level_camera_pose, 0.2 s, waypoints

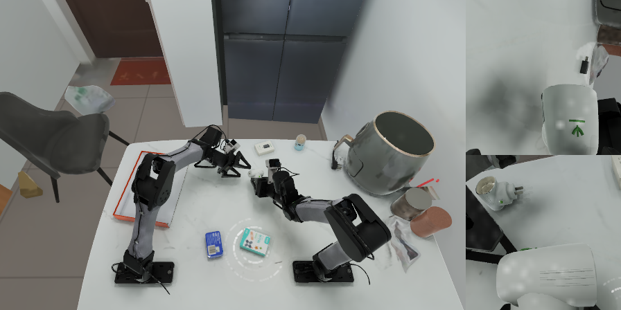R 78 895 494, -49 50 72, 86 43 29, 47. L 17 889 536, 85 49 -19, 48 -87 -7, 80. Camera 980, -2 82 57, 100 3 0
R519724374451550572586543529047 L504722384585549481548413493080

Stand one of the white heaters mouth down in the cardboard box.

R519724374451549572586543529003 L512719384588547488545412485081
